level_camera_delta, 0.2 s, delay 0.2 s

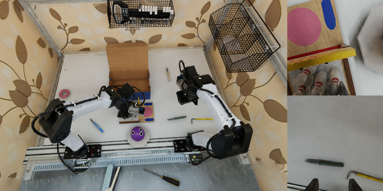R 212 745 374, -6 98 17, 95 0 30, 40. L -80 824 316, 33 94 -6, -20 0 -98, 13. Camera 889, -1 88 48, 100 1 0

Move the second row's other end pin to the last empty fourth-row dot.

R500500500500500500499 L498476499500500500491
